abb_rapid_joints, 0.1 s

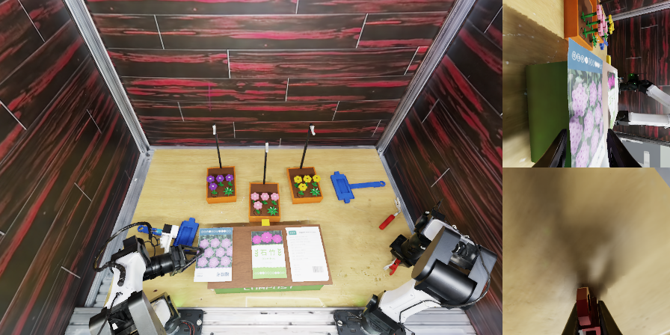R joints -40 93 48 -47 -1 12, 187 -457 19, -2 2 -100, -78 -62 0, 19. L joints 29 62 25 -63 70 22, 172 222 130, 42 -84 -34, -2 -39 92, 40. Camera -116 53 914, 63 0 -78, 0 -100 0
T_ROB_R: MoveAbsJ [-39.7,92.5,47.8,-46.9,-0.6,12.3], vmax, fine, tool0;
T_ROB_R: g_MoveTo 18.6;
T_ROB_L: MoveAbsJ [29.4,61.9,25.3,-63.1,70.0,21.9], vmax, fine, tool0;
T_ROB_L: g_MoveTo 40.3;

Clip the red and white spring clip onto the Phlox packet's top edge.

T_ROB_R: g_MoveTo 5.8;
T_ROB_L: MoveAbsJ [28.5,61.6,23.7,-57.9,71.3,15.5], vmax, fine, tool0;
T_ROB_L: g_MoveTo 39.6;
